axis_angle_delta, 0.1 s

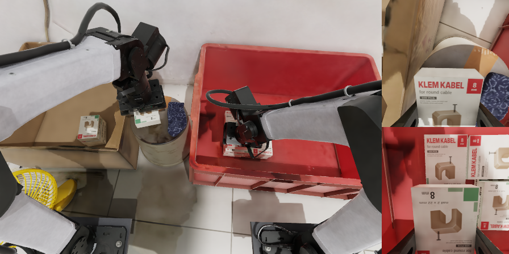R 301 -139 114, 27 -1 -96, -6 -100 0, 65. L 330 138 239, 15 4 -99, 26 -97 0, 65. Camera 46 6 730, 43 1 -90, 3 -100 0

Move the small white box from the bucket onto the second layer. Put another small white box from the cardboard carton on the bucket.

right position: 0.2 0.0 -0.9; rotation: 0.48 -0.87 -0.14 0.4; gripper: 5.4
left position: 0.0 -0.1 -0.9; rotation: -0.95 -0.31 -0.01 0.3; gripper: 5.3
